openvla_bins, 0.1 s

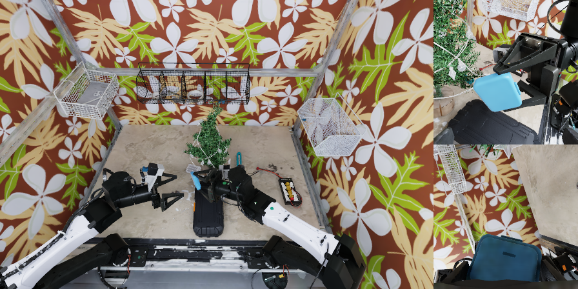R -69 138 713, -87 -16 46, 12 85 52, 69. L -143 149 679, 91 -15 38, 41 51 -76, 90. Camera 890, 0 -64 -77

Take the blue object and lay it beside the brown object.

128 128 128 128 128 128 77 127 128 129 127 127 128 254
